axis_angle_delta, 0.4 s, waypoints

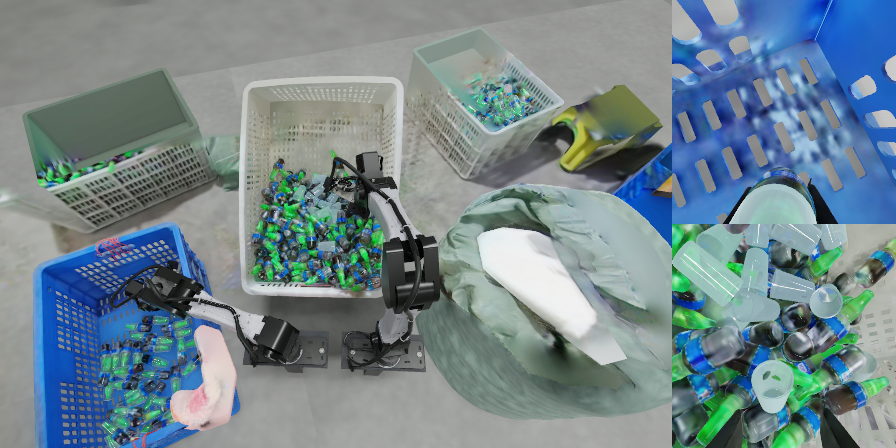R 406 -43 439, 46 15 -87, 86 -33 39, 44. L 254 582 41, 56 -1 -83, 1 -100 2, 30. Camera -173 14 1304, 50 0 -87, 4 -100 2

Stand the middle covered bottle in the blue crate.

right position: 0.0 -0.5 -3.1; rotation: -0.35 0.93 0.07 1.8; gripper: 4.5
left position: 0.0 0.1 -0.8; rotation: -0.11 -0.91 -0.40 0.6; gripper: 2.1
